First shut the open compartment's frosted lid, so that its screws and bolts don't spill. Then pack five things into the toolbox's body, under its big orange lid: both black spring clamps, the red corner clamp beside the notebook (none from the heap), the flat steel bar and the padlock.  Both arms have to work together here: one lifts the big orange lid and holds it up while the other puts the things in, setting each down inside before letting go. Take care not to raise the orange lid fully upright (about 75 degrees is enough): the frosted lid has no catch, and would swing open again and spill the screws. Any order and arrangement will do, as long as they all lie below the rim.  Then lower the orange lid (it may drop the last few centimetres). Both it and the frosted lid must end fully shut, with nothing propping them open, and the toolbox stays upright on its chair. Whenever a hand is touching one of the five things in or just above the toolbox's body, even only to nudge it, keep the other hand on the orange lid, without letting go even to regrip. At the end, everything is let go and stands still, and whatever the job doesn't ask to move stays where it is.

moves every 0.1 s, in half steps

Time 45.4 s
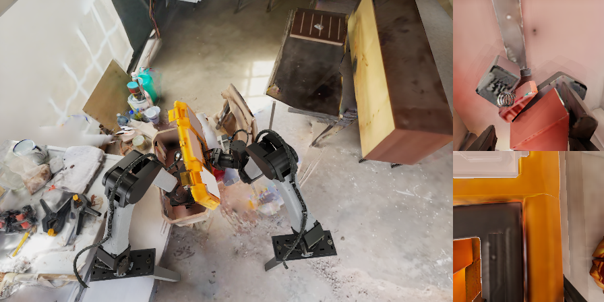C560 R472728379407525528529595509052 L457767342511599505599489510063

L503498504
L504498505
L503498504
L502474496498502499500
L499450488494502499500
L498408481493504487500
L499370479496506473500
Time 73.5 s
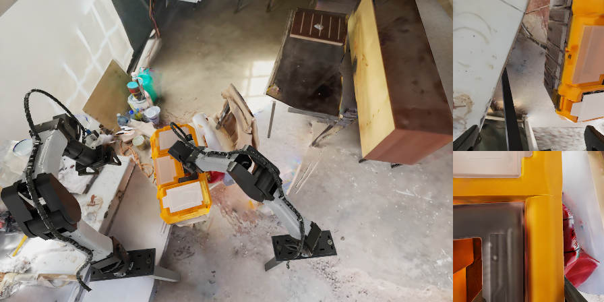C560 R466734379488585551596497527061 L395699352525597506593475526090

R499500502499500502518
R511510488492506498500
R515518479488506496500
R516518477488506496500
R518500469488506496500
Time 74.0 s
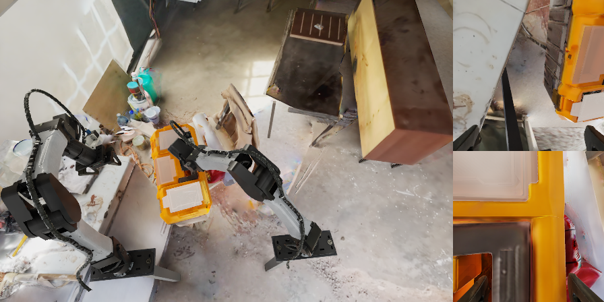C560 R465733380487584553596498527071 L395699352525597506593475526090

R518480460491504495500
R520456452493502496500
R519428447
R523404442
R532396442
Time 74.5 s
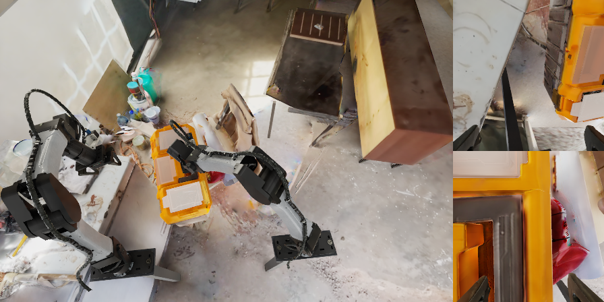C560 R468725373489586550597498526071 L395699352525597506593475526090

R555392436
R570392430
R572398431
R567404436
R557428446
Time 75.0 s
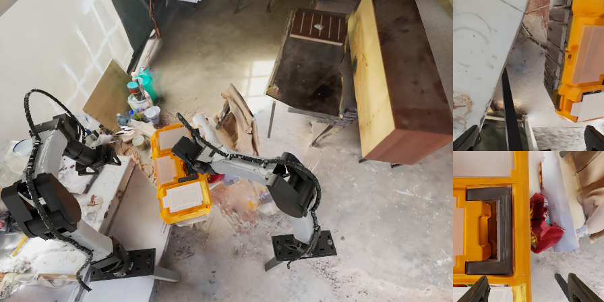C560 R477704363486585551597500526071 L395699352525597506593475526090

R554448452497502494500
R541476465497502494500
R529492474497500494500
R520500483
R516500486
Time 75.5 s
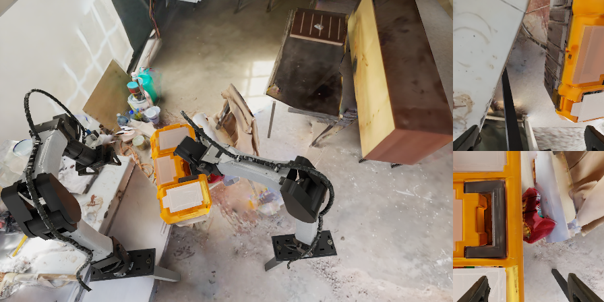C560 R482699359488586550597499525071 L395699352525597506593475526090

R514496487
R511496488
R507494490
R504492493
R504496497
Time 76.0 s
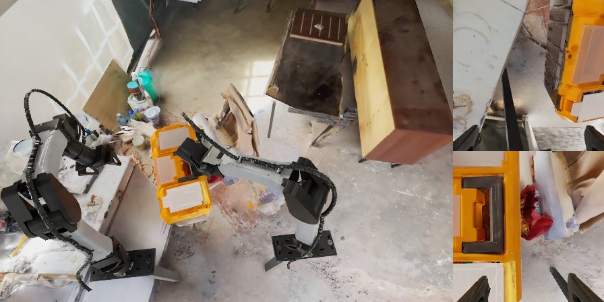C560 R483699358488586550597498526071 L395699352525597506593475526090

hold
hold
hold
hold
hold
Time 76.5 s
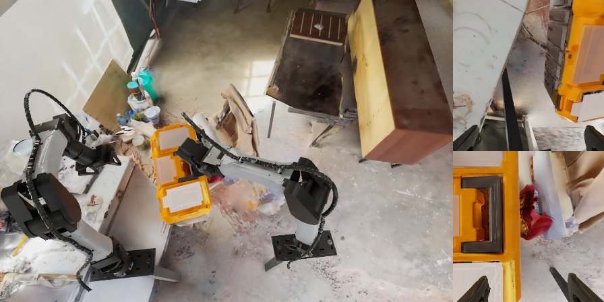C560 R483699357489586550597498526071 L395699352525597506593475526090

hold
hold
hold
hold
hold
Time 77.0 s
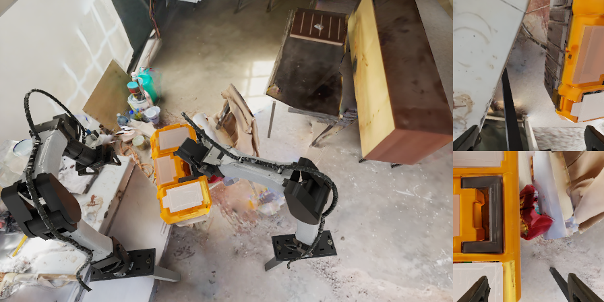C560 R483699357489586550597498526071 L395699352525597506593475526090

hold
hold
hold
hold
hold
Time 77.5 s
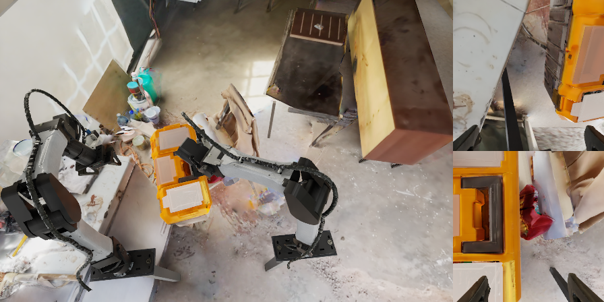C560 R483699357489586550597498526071 L395699352525597506593475526090

done
